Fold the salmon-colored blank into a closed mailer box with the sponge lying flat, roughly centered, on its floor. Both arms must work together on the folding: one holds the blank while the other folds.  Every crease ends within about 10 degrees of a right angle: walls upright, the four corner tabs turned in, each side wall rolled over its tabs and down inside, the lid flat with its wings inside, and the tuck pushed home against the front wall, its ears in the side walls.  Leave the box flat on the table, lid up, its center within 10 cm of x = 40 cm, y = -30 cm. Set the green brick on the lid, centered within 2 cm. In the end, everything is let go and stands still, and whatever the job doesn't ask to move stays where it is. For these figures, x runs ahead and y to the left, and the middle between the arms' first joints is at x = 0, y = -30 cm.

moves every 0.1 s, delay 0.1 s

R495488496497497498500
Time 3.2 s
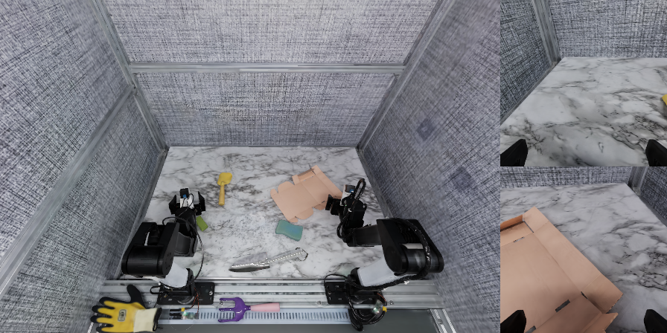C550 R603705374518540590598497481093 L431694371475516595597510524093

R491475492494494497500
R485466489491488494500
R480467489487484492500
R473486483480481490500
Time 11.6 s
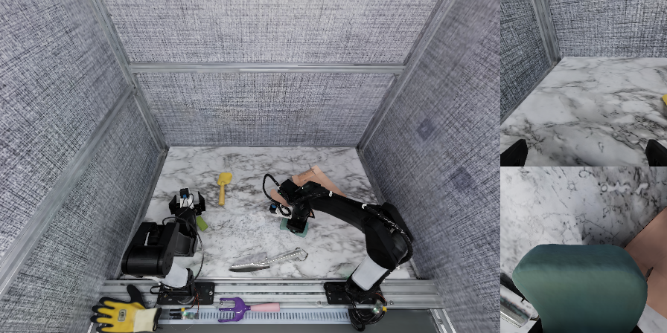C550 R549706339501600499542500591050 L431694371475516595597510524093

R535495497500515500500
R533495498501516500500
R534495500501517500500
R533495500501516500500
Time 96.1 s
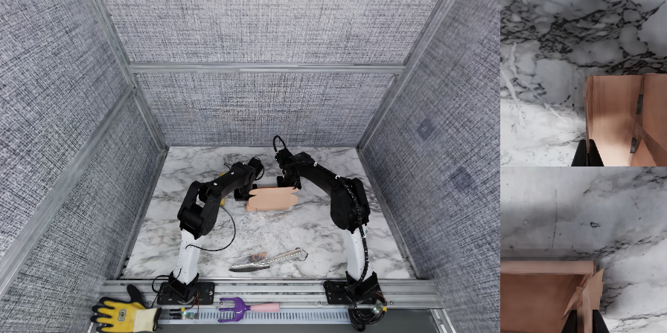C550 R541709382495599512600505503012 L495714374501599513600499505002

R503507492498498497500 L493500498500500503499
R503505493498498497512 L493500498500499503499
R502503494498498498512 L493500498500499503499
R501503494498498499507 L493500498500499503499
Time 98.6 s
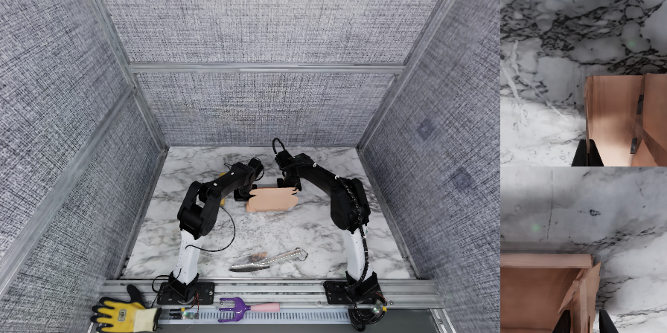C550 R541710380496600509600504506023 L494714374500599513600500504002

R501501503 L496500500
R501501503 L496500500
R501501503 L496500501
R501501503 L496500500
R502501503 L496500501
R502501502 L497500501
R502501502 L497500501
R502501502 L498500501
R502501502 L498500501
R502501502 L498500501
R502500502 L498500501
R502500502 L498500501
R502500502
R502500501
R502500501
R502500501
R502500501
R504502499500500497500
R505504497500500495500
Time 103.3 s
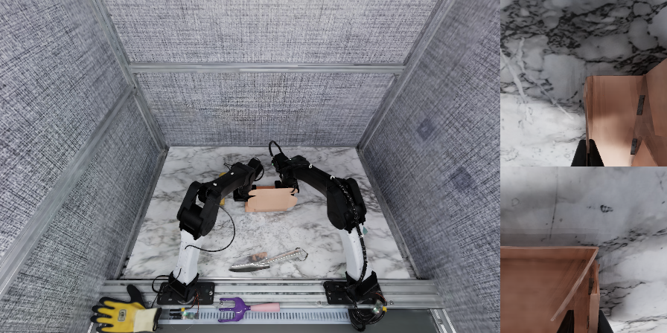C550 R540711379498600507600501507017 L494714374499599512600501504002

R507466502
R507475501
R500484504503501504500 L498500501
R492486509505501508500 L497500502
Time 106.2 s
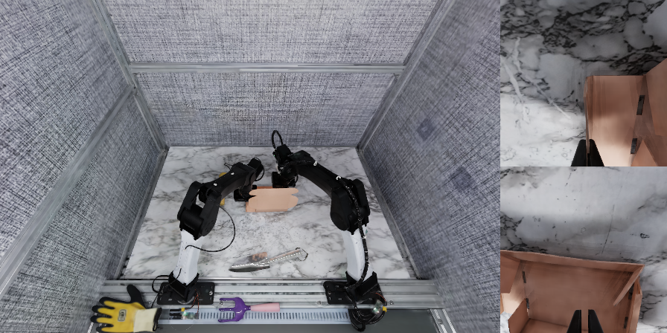C550 R531702386477596517597522506000 L494714373499599512600501504002

R504533519
R502544512496500497500
R501545510496500497500
R500539511498499498500
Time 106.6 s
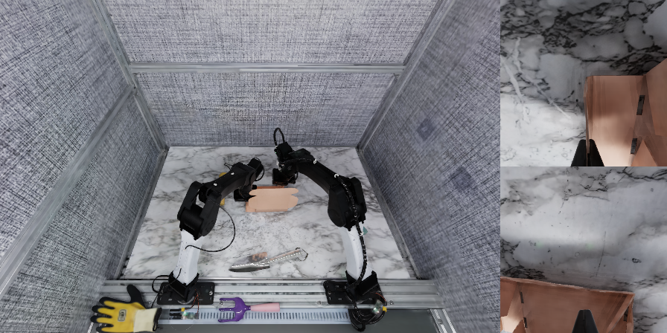C550 R532708391478596517597522504000 L494714373499599512600501504002

R501535512
R502531510
R502530507
R503529504497499498500
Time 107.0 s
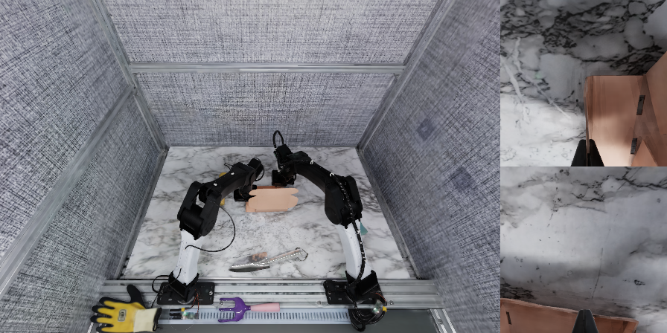C550 R532712394477596518597522504000 L494714373499599512600501504002

R504529501497499498500
R504528499496499498500
R505528497496499497500
R511526496495498497500
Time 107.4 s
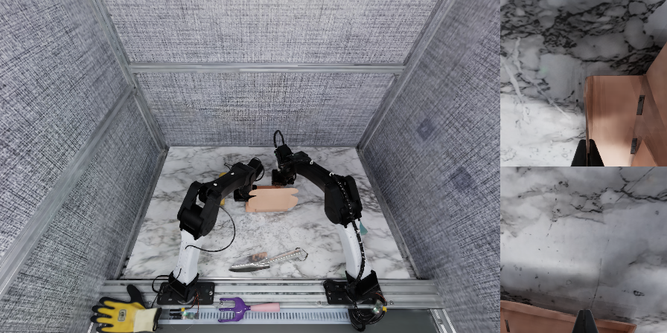C550 R532713396477595520597523504000 L494714373499599512600501504002

R516524495495498497500
R521524495495499497500
R523522493494499497500
R519518491494498497500
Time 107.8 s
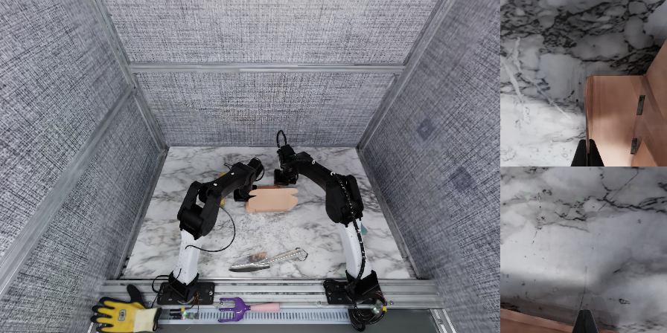C550 R537715398477595521597522503000 L494714373499599512600501503002

R514514488494497498500
R514507488495497498500
R516502487495497498500
R520501487494498498500
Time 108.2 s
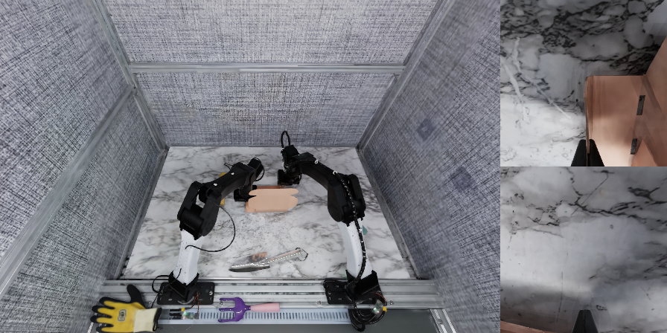C550 R541716398478595520598521504000 L494714373499599512600501503002

R522500488495498499500
R521504489495498499500
R519507490496497500500
R512506492497497500500
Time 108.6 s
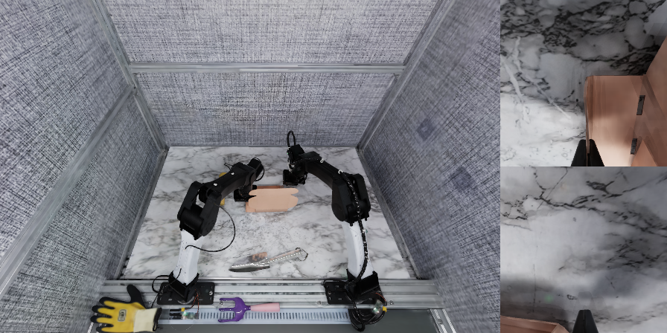C550 R548716397480596518598520502000 L494714373499599512600501504002

R505504492498497500500
R502492494500493502500
R503481495501490503500
R503480495503483505500
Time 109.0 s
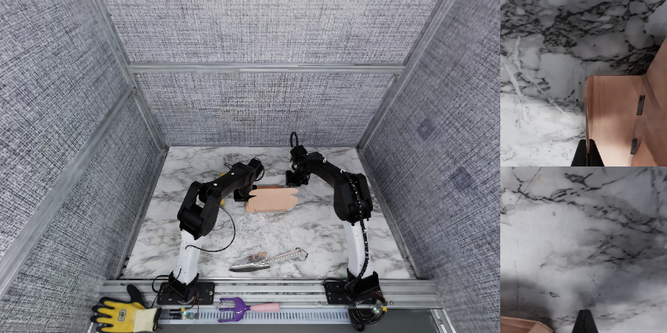C550 R550715397479596517598521505000 L494714373499599512600501504002

R504482495504478505500
R502487495505474506500
R499491492505472506500
R498493490505471507500
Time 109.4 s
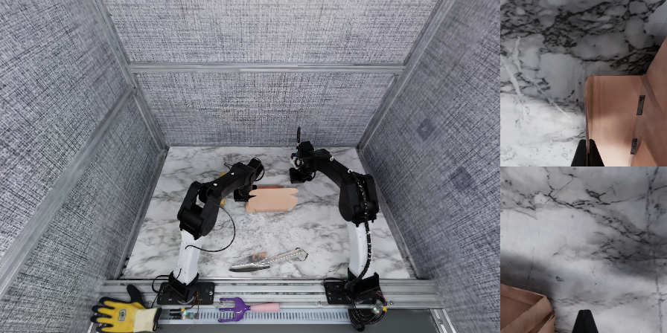C550 R552710398471594519594524525000 L494714373499599512600501504002

R498494488505470507500
R498494487506470508500
R499495486506470508500
R498496483505470508500
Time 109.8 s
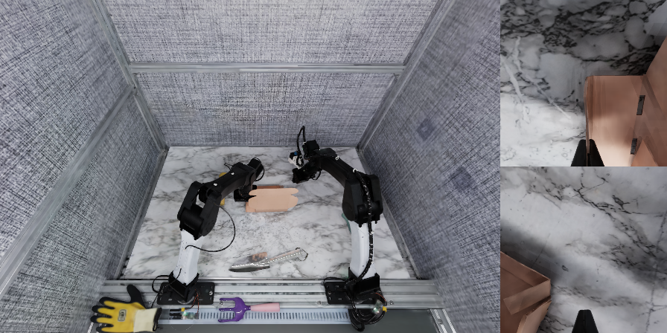C550 R553708397461591517583526550000 L494714373499599512600501504002

R498496483506470508500
R497498481505470509514
R497499480505470509506
R498499479505470509511
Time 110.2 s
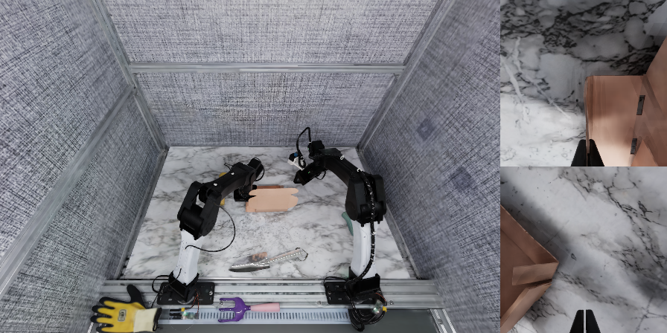C550 R554706395453587512566525571009 L494714373499599512600501504002

R498500478505470509506
R497501478504470509518
R497503478504470510512
R497504479503470510517
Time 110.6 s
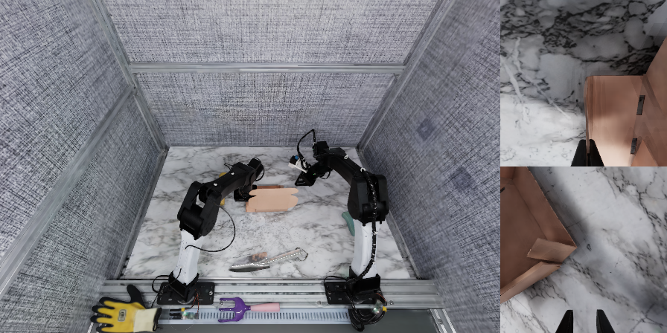C550 R556705391446584506543521588024 L494714373499599512600501504002

R497506481503470510512
R496510480502470510518
R496515477500470509512
R495517476499471509518
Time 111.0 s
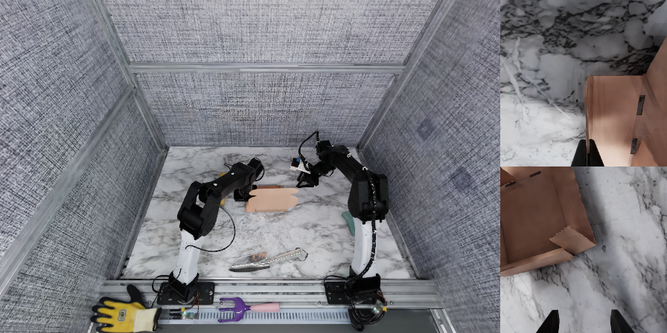C550 R556703390441581498516514598046 L494714373499599512600501504002

R494516477499471510512
R494516478499472510517
R494517478499472510512
R493517478498472510518
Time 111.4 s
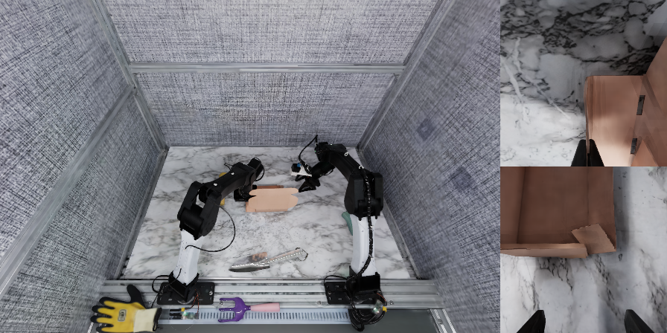C550 R556706388439579489489506599068 L494714373499599512600501504002

R493517478498472510512
R493515479495480508506
R493515477494484507510
R493515477493486507510
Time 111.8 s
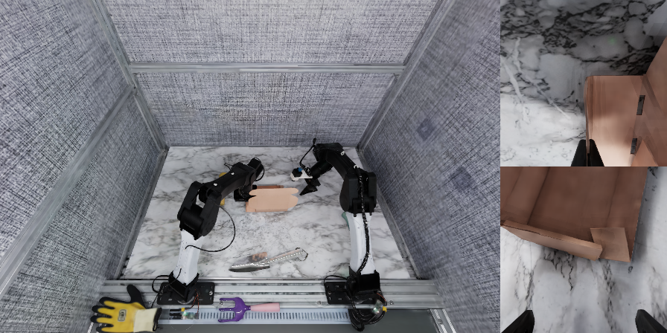C550 R555708387440577480467498594084 L494714373499599512600501504002

R493516479493486507506
R492517480492488506500
R492515481490492505500
R493512481489495504500
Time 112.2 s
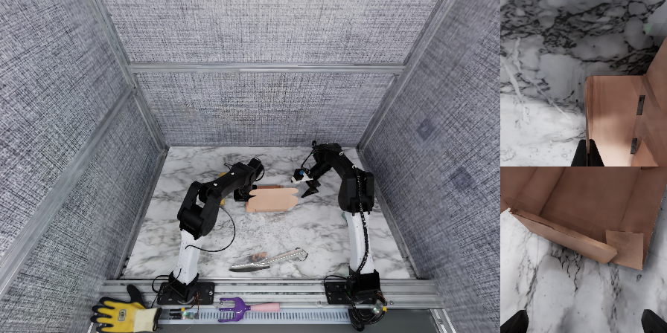C550 R555710386440576476457494590089 L494714373499599512600501504002

R493510483489497503500
R493510483489498503500
R493510483489499503500
R493511483488499503500
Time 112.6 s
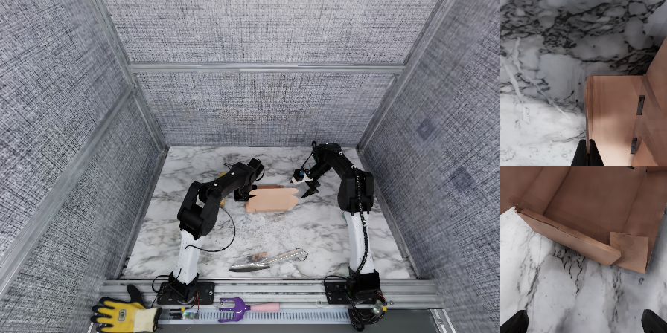C550 R555710386440576475455494589089 L494714373499599512600501504002

R494510485489499502500
R496507488491500501500
R498500493496500501500
R500495498
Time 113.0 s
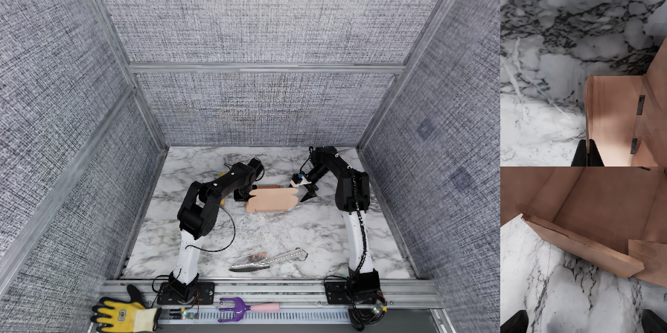C550 R553713382439572467455502589089 L494714373499599512600501504002

R500496500
R501496500
R501497501
R501497501
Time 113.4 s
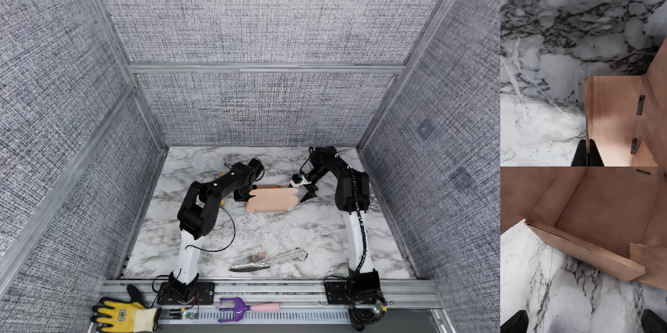C550 R553713381438572467455502589089 L494714373499599512600501504002

R501497501
R501497501
R501497501
R501497501
R501497501
R501497501
R501498501
R501498500
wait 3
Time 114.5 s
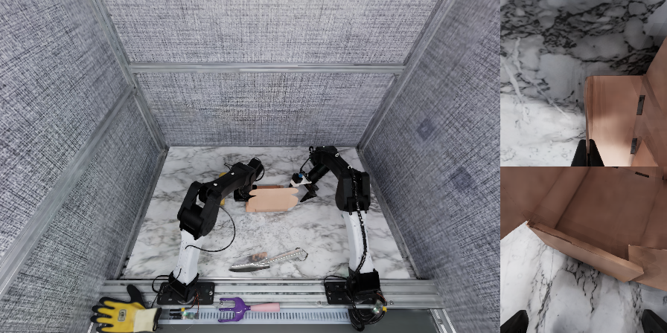C550 R553712381438572468455501589089 L494714373499599512600501504002

R500502500
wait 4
R501494503499505498500
R502487504498511496500
R502484505497517493495
R501483506497522492495
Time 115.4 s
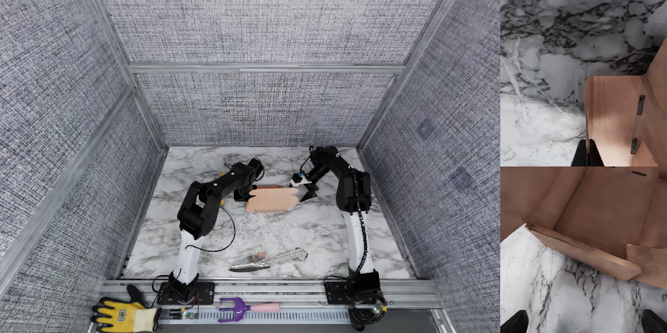C550 R553710381438573470460504592088 L494714373499599512600501504002

R501487508497525490492
R501492510496527489495
R501495513496527489492
R499496515496528489495
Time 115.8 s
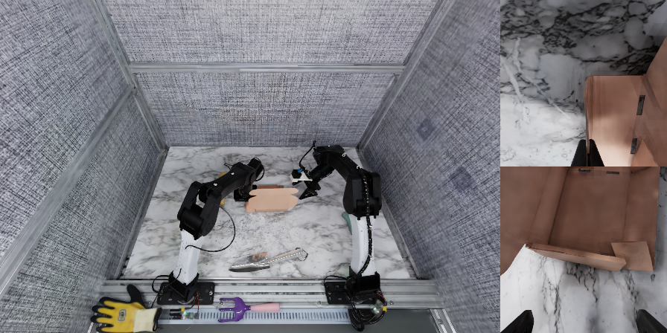C550 R554705381439577482484510598079 L494714373499599512600501504002

R496496515497527489493
R494496515497528489495
R493496516497528489492
R494497517497528489495
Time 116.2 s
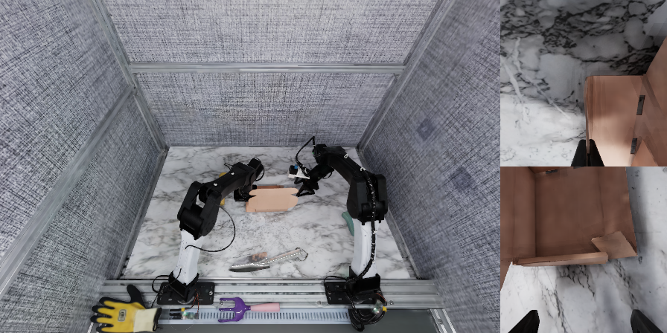C550 R553703382444582492509515598070 L494714373499599512600501504002

R494498517498529489493
R494498517498529489495
R494498517498529489493
R494496519499529489495
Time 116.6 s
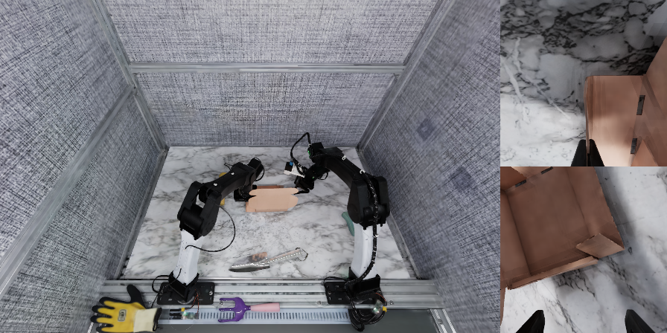C550 R550702384452588501535518592061 L494714373499599512600501504002

R494496518499529489493
R494495519500529489495
R494492520501529489493
R494489523503529490495
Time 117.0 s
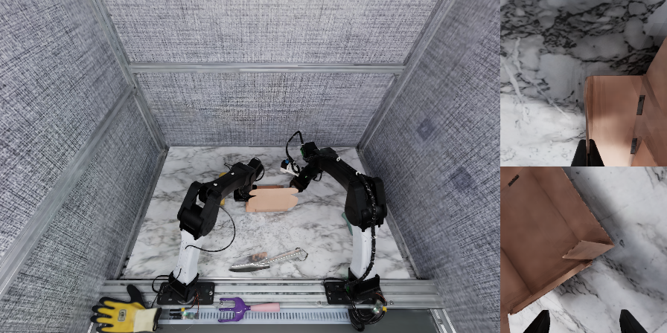C550 R548703385464593505558518579053 L494714373499599512600501504002

R494488523503530490500
R494491521502530489500
R494494519500530489500
R495499518499530489500
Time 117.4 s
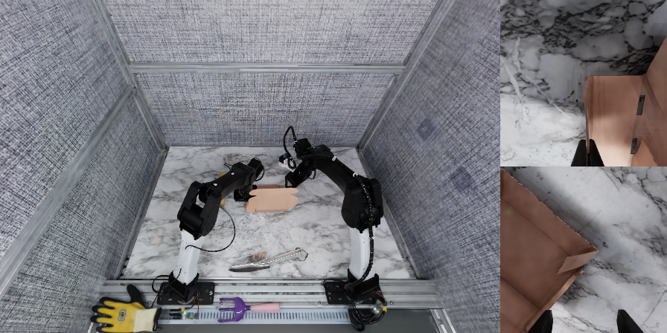C550 R545697388475596515577511562051 L494714373499599512600501504002

R496507516497530488500
R498511514496530488500
R497511513496530488500
R496510512496529488500
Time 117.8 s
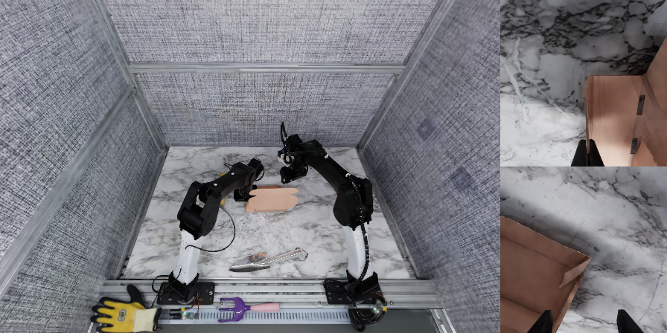C550 R543696391487598516591505540051 L494714373499599512600501504002

R496511511497529487500
R497514508496529487500
R496520503496525488500
R495525501496521489500
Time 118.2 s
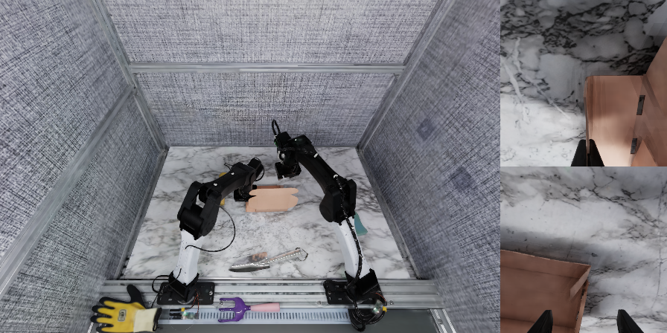C550 R538696394499599515599499517051 L494714373499599512600501504002

R500523499497514491500
R502519500499509493500
R506525500499506494500
R504531505502504496500
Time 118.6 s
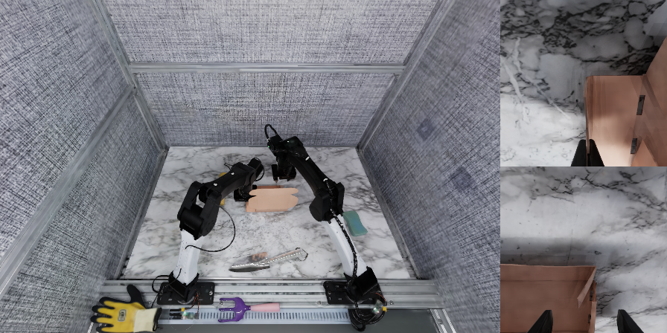C550 R538703391506600507599493508051 L494714373499599512600501504002

R500528512506503499500
R496520519511502501500
R493512525513502502500
R493510525512501502500
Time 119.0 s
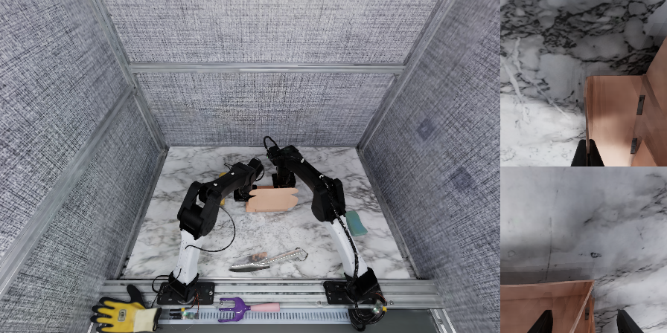C550 R540715389509600502599491507051 L494714373499599512600501504002

R495507523511501501500
R498509519509501500500
R500508516508501500500
R500506515507501500500
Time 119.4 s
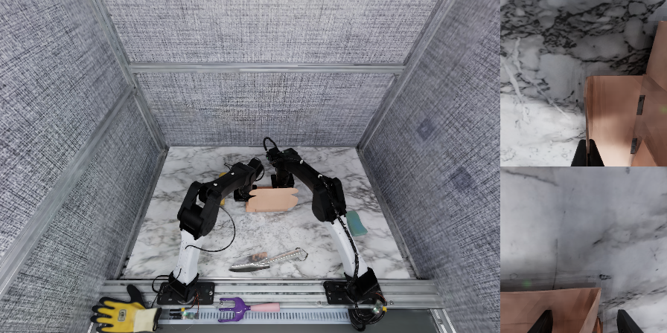C550 R539718391507600506599492507051 L494714373499599512600501504002

R501505515507501499500
R501505514506501499500
R505505514506501499500
R508505514506501499500
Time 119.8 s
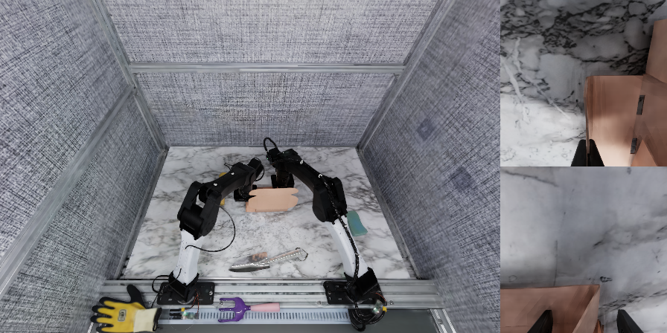C550 R539718391507600506600493507051 L494714373499599512600501504002

R512505514506501499500
R517505514506501499500
R521504514505501498500
R522504514504501498500
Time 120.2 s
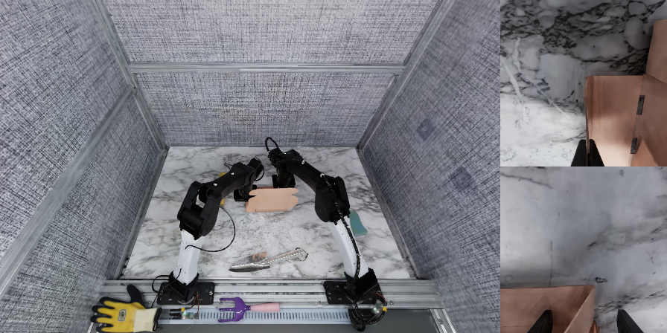C550 R541718391505600508600494506051 L494714373499599512600501504002

R519502514504501497500
R515500512504500497500
R513495511504500497500
R513490510505500497500
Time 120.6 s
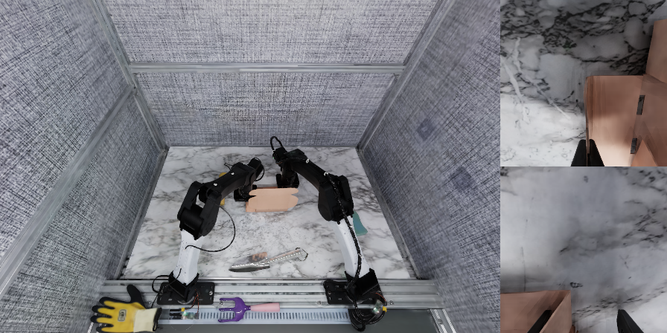C550 R544718392505600508600495506051 L494714373499599512600501504002

R516486510505500497500
R519483510505500497500
R520486511505500497500
R519491510505500497500
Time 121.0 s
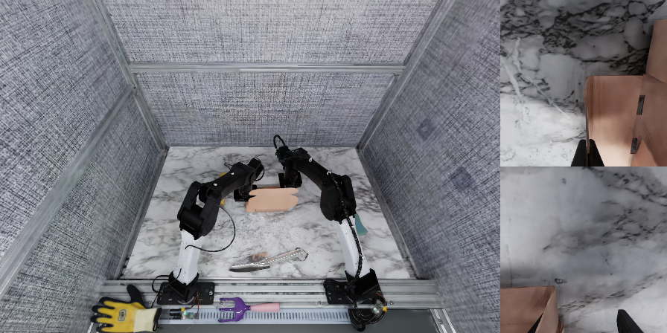C550 R548715393505600508600494506051 L494714373499599512600500504002

R518496509504500497500
R514497510505500497500
R512499510505500497500
R511501510505500497500
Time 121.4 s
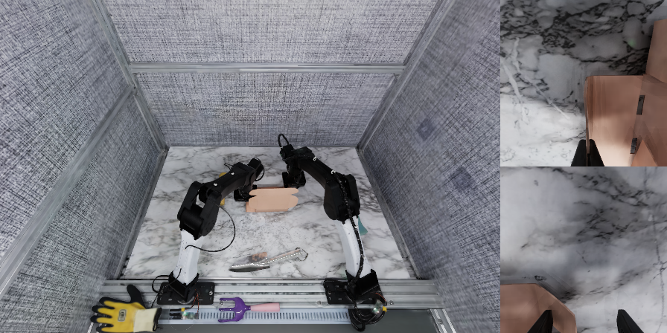C550 R552715393505600508600494506051 L494714373499599512600500504002

R511502510505500497500
R510501510504500497500
R509501509504500497500
R507500510504500497500
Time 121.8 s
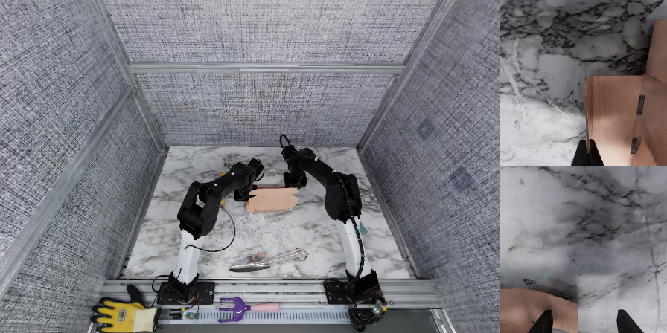C550 R553716393505600508600494506051 L494714373499599512600500504002

R506500509504500497500
R506499510505500498500
R506499510505500498500
R505498511505500498500
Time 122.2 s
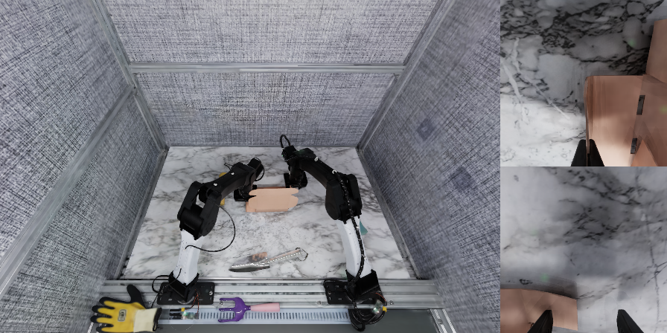C550 R554717392506600506600494506051 L494714373499599512600500504002

R504496513506500498500
R503495512506500498500
R501495510505500499500
R500496507503500500500
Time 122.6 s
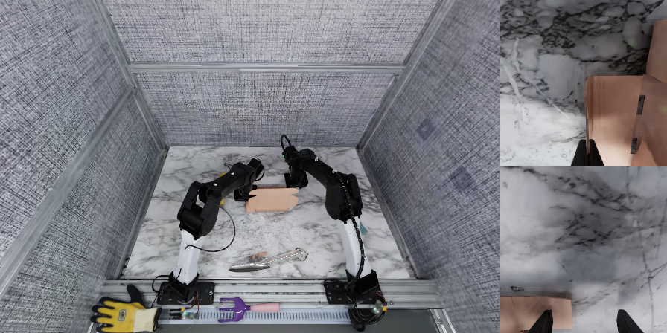C550 R555717394508599510599492506051 L494714373499599512600500504002

R500496504
R500496503
R499497502
R498497501
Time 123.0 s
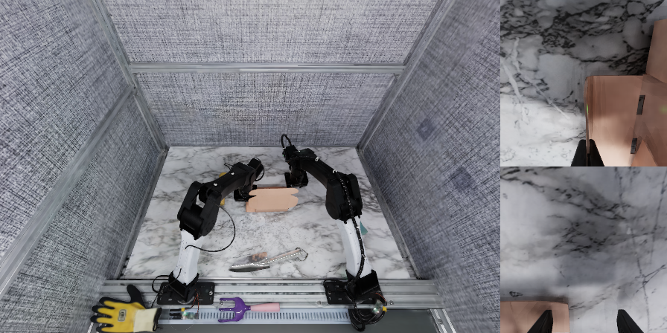C550 R555717395508599511599491506051 L494714373499599512600500504002

R498498500
hold
hold
hold
